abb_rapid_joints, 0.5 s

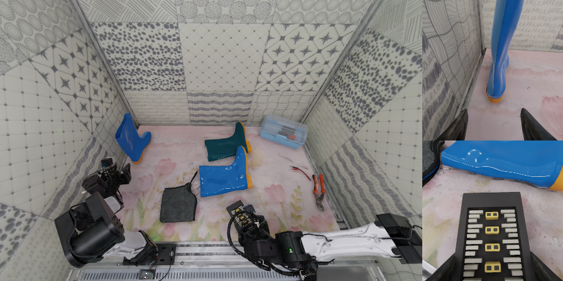R joints 91 63 25 -26 40 55, 103 -85 72, 63 35 -70, 45 -89 -4, 77. L joints 43 88 26 43 36 12, 338 494 128, 96 10 -27, 10 -99 1, 61. Camera -43 64 801, 63 -1 -77, 0 -100 1
T_ROB_R: MoveAbsJ [91.1,62.6,25.1,-25.8,40.4,54.9], vmax, fine, tool0;
T_ROB_R: g_MoveTo 77.0;
T_ROB_L: MoveAbsJ [43.3,88.1,25.6,42.8,36.0,12.1], vmax, fine, tool0;
T_ROB_L: g_MoveTo 61.0;

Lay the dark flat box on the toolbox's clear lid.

T_ROB_R: MoveAbsJ [90.5,62.3,25.2,-25.6,41.2,54.5], vmax, fine, tool0;
T_ROB_R: g_MoveTo 35.7;
T_ROB_L: g_MoveTo 62.4;
